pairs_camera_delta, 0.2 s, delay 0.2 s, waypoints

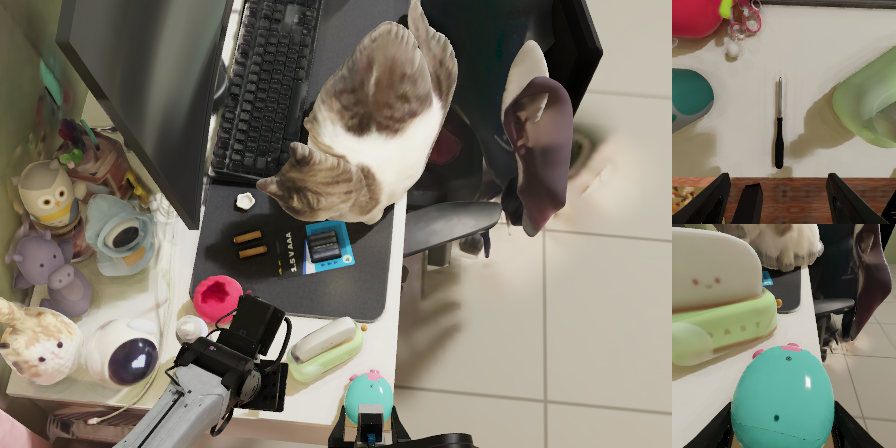R 47 276 1207, 1 -72 69, 100 1 0, 68. L -124 230 1184, 3 25 97, 100 8 -5, 72. Camera 1219, 0 -44 -90

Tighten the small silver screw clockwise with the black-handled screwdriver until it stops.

R: position x=+0 y=+0 z=+0 rotation rx=-0.1 ry=+0.2 rz=-0.2 grip=-6 | L: position x=+0 y=+4 z=+11 rotation rx=+0.0 ry=-0.1 rz=+0.1 grip=-15
